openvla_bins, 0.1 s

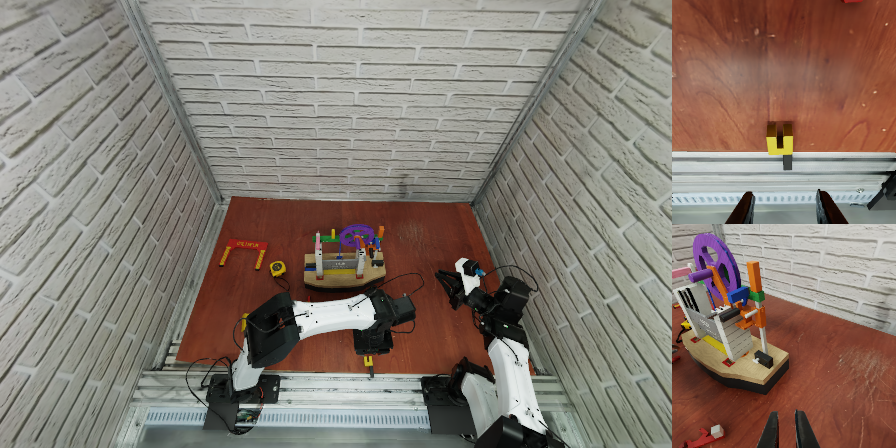R 307 149 788, -62 -46 64, 78 -49 39, 11. L 101 367 776, 4 77 64, 100 -6 0, 40. Camera 915, 2 -62 -79

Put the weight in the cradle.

128 128 128 128 128 128 28 128 131 129 127 128 128 110
